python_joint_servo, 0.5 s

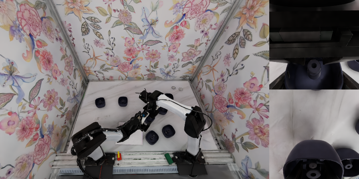R joints 44 112 96 -74 1 92, 268 -49 121, 2 0 -100, -75 -66 -1, 36. L joints -55 88 27 40 -6 -2, 244 -22 118, 61 -71 -36, -76 -65 -1, 83. Camera -126 75 910, 64 -1 -77, -2 -100 0
right.servo_j([0.762, 1.952, 1.673, -1.288, 0.016, 1.605])
right.gripper.move(0.036)
left.servo_j([-0.968, 1.543, 0.466, 0.697, -0.098, -0.037])
left.gripper.move(0.083)

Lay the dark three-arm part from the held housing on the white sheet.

right.servo_j([0.743, 1.948, 1.820, -1.433, 0.016, 1.577])
right.gripper.move(0.026)
left.gripper.move(0.072)
